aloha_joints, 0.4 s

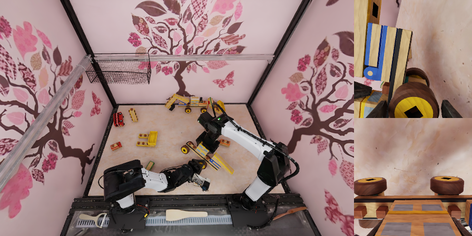R joints 35 97 85 -72 -10 77, 251 -96 155, -3 19 -98, -67 -73 -12, 63. L joints -71 95 30 42 -14 75, 174 -80 100, 52 -77 -38, -34 22 -92, 58. Camera -123 63 887, 63 -1 -77, -2 -100 0
[-1.235, 1.652, 0.530, 0.729, -0.246, 1.302, 0.62, 0.612, 1.700, 1.483, -1.265, -0.169, 1.351, 0.68]

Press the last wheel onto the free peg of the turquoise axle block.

[-1.228, 1.676, 0.562, 0.742, -0.233, 1.310, 0.86, 0.612, 1.697, 1.473, -1.258, -0.164, 1.354, 0.54]
